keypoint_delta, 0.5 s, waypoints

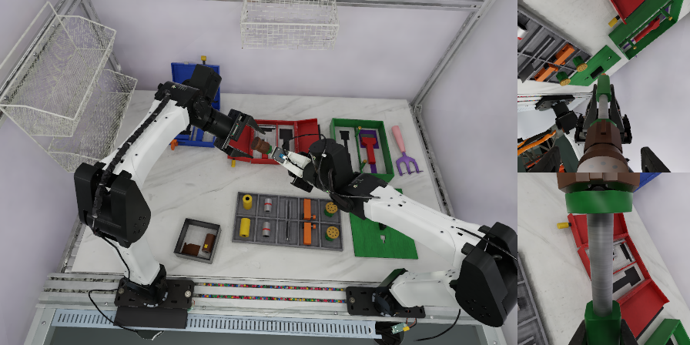R 106 672 432, -44 58 69, 44 -53 72, 22. L 4 604 442, 80 60 -5, 45 -53 72, 61. Camera 853, 2 86 51, 100 -2 0

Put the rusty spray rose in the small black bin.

R500500500510489516490512484 L501498498474530455528466544
